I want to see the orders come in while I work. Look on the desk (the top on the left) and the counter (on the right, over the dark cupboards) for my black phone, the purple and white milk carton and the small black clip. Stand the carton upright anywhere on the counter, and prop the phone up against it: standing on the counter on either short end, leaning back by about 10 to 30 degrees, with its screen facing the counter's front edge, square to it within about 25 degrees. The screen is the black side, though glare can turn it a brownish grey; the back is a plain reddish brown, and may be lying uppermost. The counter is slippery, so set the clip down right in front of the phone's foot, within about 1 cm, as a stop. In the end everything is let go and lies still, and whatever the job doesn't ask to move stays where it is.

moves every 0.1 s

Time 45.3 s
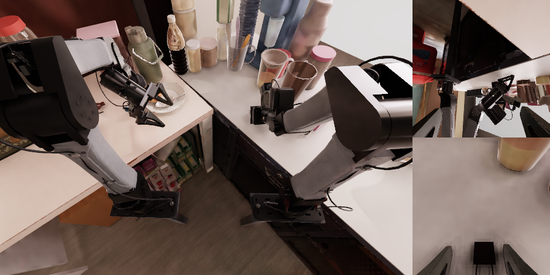C559 R551636362492566574600504507062 L466604337571569487518500598091

R505501500
R505501500
R505501499
R504501499
R503501499
R502501499
hold
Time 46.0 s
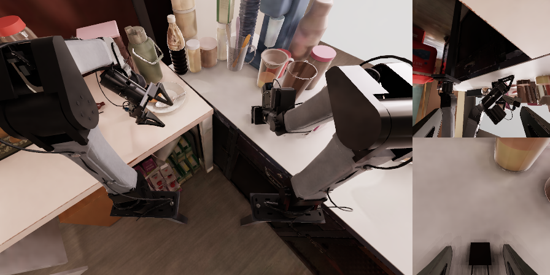C559 R552636362493566574600504506062 L466604337571569487518500598091

hold
hold
hold
R500501499500500500460
R500501499500500500460
R500501499500500500470
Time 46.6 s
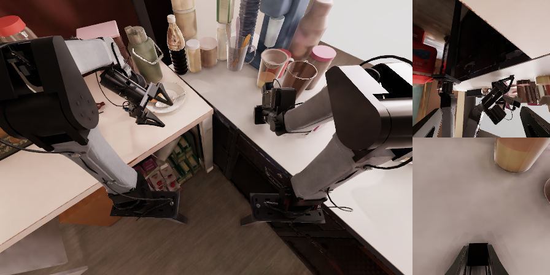C559 R552636362493566575600504506023 L466604337571569487518500598091

R500502498499500500488
R500502498499500500489
R500502498499500500489
R500502498499500500489
R500501499
R500502498
R500496498
R500490498
R505473495500506500490
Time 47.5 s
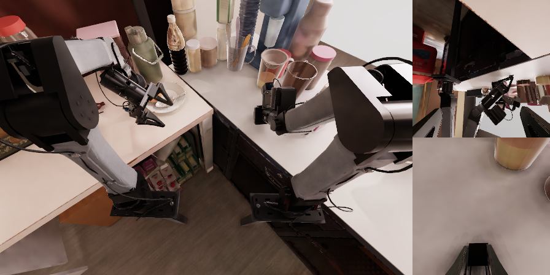C559 R552636360493569572600504506023 L466604337571569487518500598091

R509457493502511499490
R519439490505523499490
R528427490509533499490
R536434484510544499490
R542446479511551498490
